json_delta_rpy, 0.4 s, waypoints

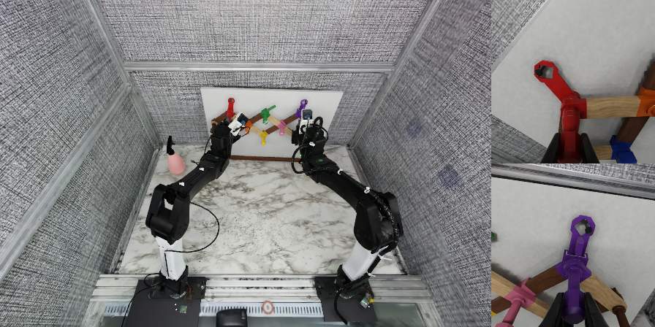R 544 -179 342, 100 -6 1, -6 -99 13, 19. L 565 130 334, 100 -6 1, -4 -73 -68, 19. Camera -124 59 886, 64 0 -77, 0 -100 0

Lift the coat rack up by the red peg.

{"right": {"position": {"x": -0.3, "y": 0.0, "z": -9.8}, "rotation": {"roll": -0.4, "pitch": 1.0, "yaw": 0.1}, "grip": 0.00}, "left": {"position": {"x": -0.5, "y": -0.7, "z": -5.2}, "rotation": {"roll": 0.4, "pitch": 0.6, "yaw": -0.5}, "grip": 0.06}}
